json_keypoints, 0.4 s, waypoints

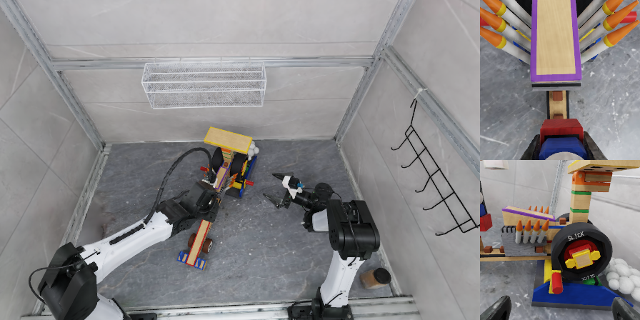R 406 -181 145, 47 89 2, 86 -46 21, 82. L 339 40 141, 58 -24 -78, -37 -93 2, 31. Camera -67 -30 912, 61 -4 -79, -5 -100 2
{"right": {"points": [349.9, -287.2, 143.1, 361.5, -157.5, 134.1, 449.9, -204.4, 156.1]}, "left": {"points": [269.1, 68.9, 234.3, 329.6, 15.8, 141.7, 348.5, 63.6, 140.9]}}

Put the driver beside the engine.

{"right": {"points": [350.0, -287.2, 142.9, 361.7, -157.6, 133.9, 449.9, -204.3, 155.7]}, "left": {"points": [284.6, 61.5, 225.3, 350.2, 12.8, 135.1, 364.6, 51.2, 134.2]}}
